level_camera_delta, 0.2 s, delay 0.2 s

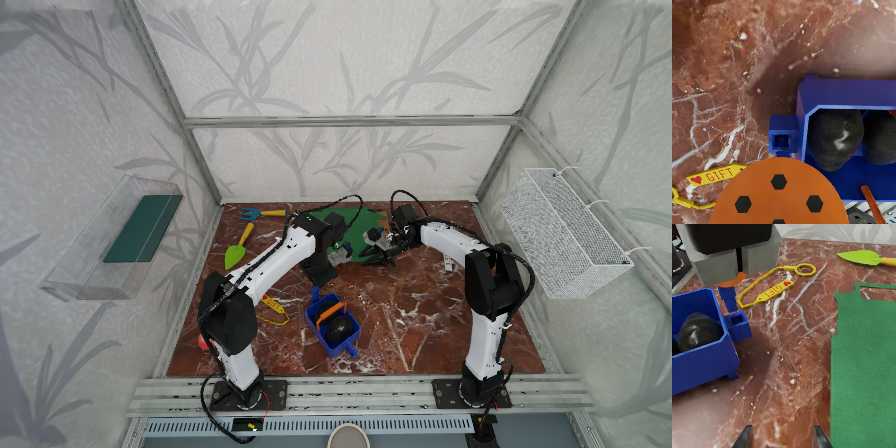R 82 737 478, -88 44 -18, -19 1 98, 32. L -51 722 390, 1 100 0, 62 -1 -79, 15. Camera 882, 0 76 65, 100 1 0

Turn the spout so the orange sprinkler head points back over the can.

R500496502501500501501 L501500493501545501485
